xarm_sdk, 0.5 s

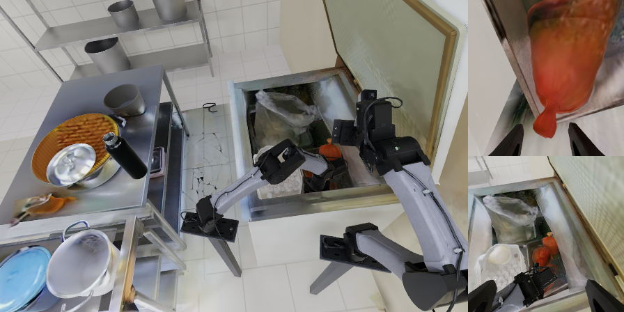R 273 -191 656, 82 2 -57, 3 -100 1, 92. L 281 -141 188, 2 -1 -100, -4 -100 1, 49. Camera -261 -17 1222, 55 23 -80, 22 -97 -13
right.set_servo_cartesian([273.3, -191.0, 655.9, 179.3, -55.6, 2.0])
right.set_gripper_position(850)
left.set_servo_cartesian([281.2, -140.5, 188.3, 179.5, -1.0, -2.6])
left.set_gripper_position(452)

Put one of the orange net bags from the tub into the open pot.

right.set_servo_cartesian([273.3, -191.1, 656.0, 179.3, -55.6, 2.0])
left.set_servo_cartesian([280.5, -138.6, 161.3, 180.6, -0.1, -2.6])
left.set_gripper_position(436)
